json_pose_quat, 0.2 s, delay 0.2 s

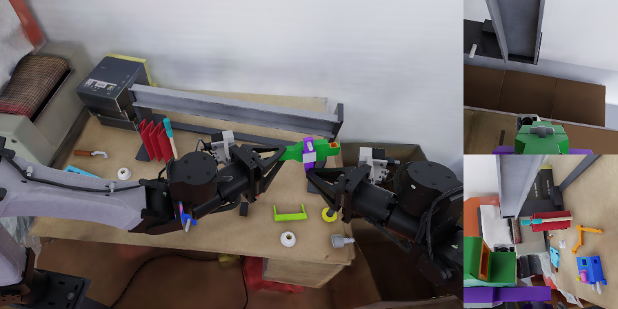R 257 -145 208, 52 82 -26, -12 -23 -97, 7. L 274 -73 234, 68 -73 -3, 14 9 99, 24. Camera -49 -39 673, 57 10 -81, 17 -99 0
{"right": {"position": [0.257, -0.145, 0.208], "rotation": [0.584, -0.763, 0.215, -0.174], "gripper": 0.007}, "left": {"position": [0.274, -0.073, 0.234], "rotation": [0.666, 0.644, 0.317, 0.204], "gripper": 0.024}}

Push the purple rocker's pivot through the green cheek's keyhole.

{"right": {"position": [0.261, -0.141, 0.209], "rotation": [0.673, -0.669, 0.285, -0.135], "gripper": 0.000}, "left": {"position": [0.262, -0.083, 0.243], "rotation": [0.683, 0.638, 0.301, 0.190], "gripper": 0.010}}
